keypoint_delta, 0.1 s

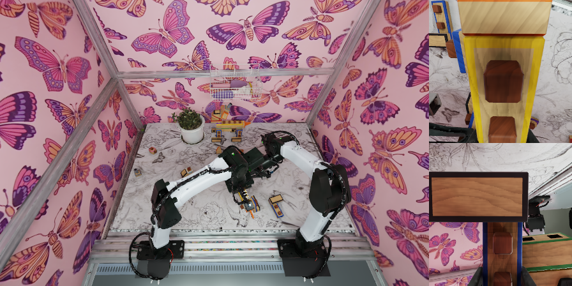R 130 742 397, -79 55 -26, 24 -12 -96, 31. L 99 716 318, 19 98 6, -94 19 -29, 31. Camera 908, -1 79 62, 100 2 0

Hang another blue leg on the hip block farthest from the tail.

R500500500507496471492504530 L500500500529495509471507491
